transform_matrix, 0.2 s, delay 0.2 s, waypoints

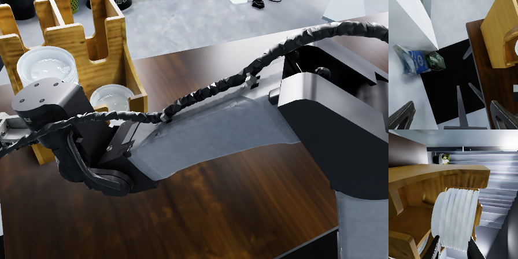R 345 108 170, 94 26 -23, 22 7 97, 34. L 278 361 313, 49 3 -87, 1 -100 -3, 93. Camera -83 7 554, 63 -21 -75, -21 -97 10
right matrix: -0.267 0.215 0.939 0.345 0.964 0.068 0.258 0.108 -0.008 0.974 -0.226 0.170; gripper: 0.034
left matrix: 0.874 0.006 0.486 0.278 -0.009 -1.000 0.028 0.361 0.486 -0.029 -0.873 0.313; gripper: 0.093

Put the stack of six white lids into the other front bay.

right matrix: -0.264 0.206 0.942 0.352 0.965 0.052 0.259 0.113 0.004 0.977 -0.213 0.170; gripper: 0.031
left matrix: 0.874 0.006 0.486 0.278 -0.009 -1.000 0.028 0.361 0.486 -0.029 -0.874 0.313
